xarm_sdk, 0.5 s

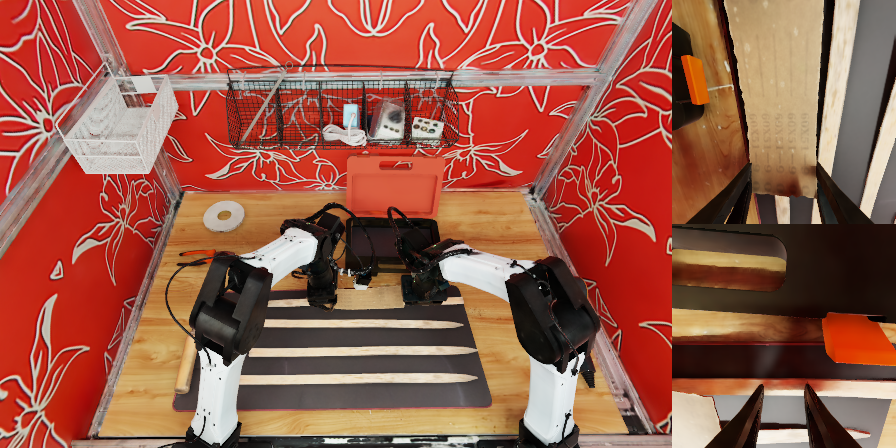R 348 -132 20, 18 -2 -98, 0 -100 2, 38. L 346 93 42, -2 -17 -98, -100 2 1, 58. Camera -124 69 875, 65 0 -76, -1 -100 -1
right.set_servo_cartesian([348.2, -132.2, 19.7, 179.0, -10.2, 0.3])
right.set_gripper_position(335)
left.set_servo_cartesian([346.0, 93.0, 41.5, 179.2, -10.0, -90.9])
left.set_gripper_position(511)

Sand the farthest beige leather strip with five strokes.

right.set_servo_cartesian([345.0, -133.5, 10.7, 179.2, -10.3, 0.1])
right.set_gripper_position(330)
left.set_servo_cartesian([341.4, 91.7, 51.7, 179.3, -10.2, -89.6])
left.set_gripper_position(375)
